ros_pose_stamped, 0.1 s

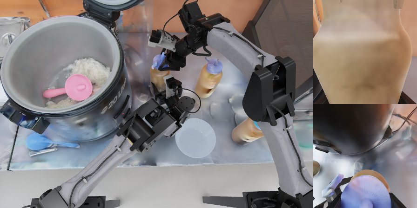R 487 22 230, 3 63 -78, 99 -13 -7, 57. L 477 21 104, 92 40 -3, 40 -92 -1, 74. Camera 36 70 885, 40 -3 -92, -3 -100 2
right_pose: {position: {x: 0.4865, y: 0.0223, z: 0.2302}, orientation: {x: -0.715, y: -0.615, z: -0.229, w: 0.243}}
right_gripper: {position: 0.0570}
left_pose: {position: {x: 0.4769, y: 0.0206, z: 0.1044}, orientation: {x: -0.704, y: -0.145, z: -0.680, w: 0.145}}
left_gripper: {position: 0.0738}

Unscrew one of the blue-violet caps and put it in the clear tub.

right_pose: {position: {x: 0.5034, y: 0.0298, z: 0.2571}, orientation: {x: -0.694, y: -0.622, z: -0.281, w: 0.228}}
right_gripper: {position: 0.0168}
left_pose: {position: {x: 0.4757, y: 0.0189, z: 0.1051}, orientation: {x: -0.703, y: -0.144, z: -0.681, w: 0.145}}
left_gripper: {position: 0.0327}
